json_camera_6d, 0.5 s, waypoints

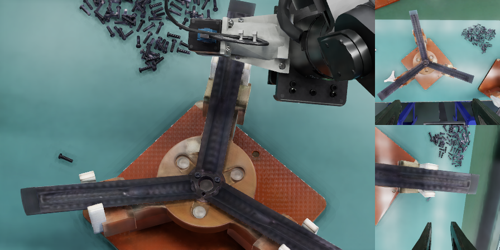R 101 -74 800, -16 -5 99, 9 -100 -4, 26. L -318 -138 653, 9 -2 100, 99 13 -8, 92. Camera 836, 1 -46 -89
{"right": {"position": [0.101, -0.074, 0.800], "rotation": [-0.983, -0.079, -0.165, 0.087, -0.996, -0.037], "gripper": 0.026}, "left": {"position": [-0.318, -0.138, 0.653], "rotation": [0.127, -0.992, -0.026, 0.988, 0.129, -0.083], "gripper": 0.092}}

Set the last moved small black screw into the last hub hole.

{"right": {"position": [0.133, -0.071, 0.869], "rotation": [-0.415, -0.782, -0.466, 0.815, -0.547, 0.192], "gripper": 0.026}, "left": {"position": [-0.318, -0.138, 0.653], "rotation": [0.127, -0.992, -0.027, 0.988, 0.129, -0.083], "gripper": 0.092}}
